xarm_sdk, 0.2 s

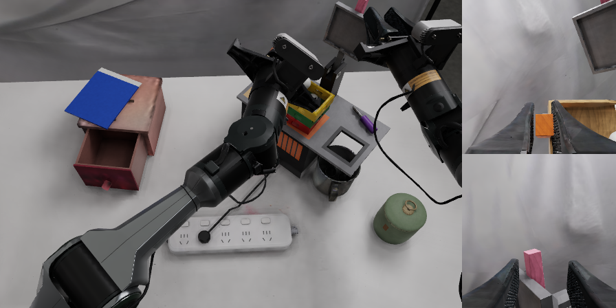R 542 -247 375, 95 28 10, 30 -92 -26, 38. L 503 -90 337, 94 -28 -19, -33 -81 -48, 14. Camera 8 6 847, 51 -1 -86, -2 -100 0
right.set_servo_cartesian([542.0, -246.8, 374.8, -68.2, -73.7, -94.7])
right.set_gripper_position(326)
left.set_servo_cartesian([502.9, -90.2, 336.9, -111.6, -59.3, -87.5])
left.set_gripper_position(117)

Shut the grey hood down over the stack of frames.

right.set_servo_cartesian([546.6, -237.9, 392.9, -60.2, -72.9, -99.1])
right.set_gripper_position(323)
left.set_servo_cartesian([501.6, -94.8, 330.3, -110.5, -56.0, -88.0])
left.set_gripper_position(0)
